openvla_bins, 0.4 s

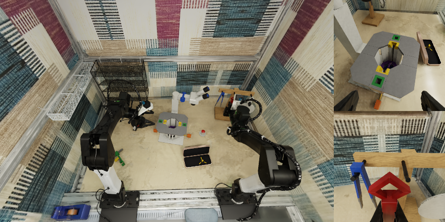R 396 -45 871, 15 -65 75, 99 11 -10, 14. L -86 41 816, 87 21 45, 13 77 -62, 80. Camera 884, -1 -63 -77

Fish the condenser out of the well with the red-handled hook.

91 136 98 128 128 128 0 128 128 128 128 128 128 220
